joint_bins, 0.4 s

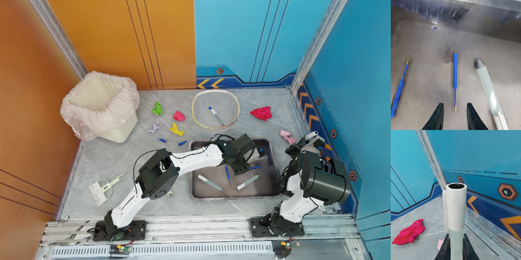R joints -24 96 7 85 6 18, 318 -464 135, 86 -50 -6, -49 -82 -30, 14. L joints -63 134 109 -35 8 13, 241 -212 57, 10 -50 -86, -98 -20 0, 28. Camera -120 -8 912, 55 1 -84, -2 -100 -2

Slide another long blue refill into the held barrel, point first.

124 124 125 127 127 128 0 128 129 129 128 128 128 77
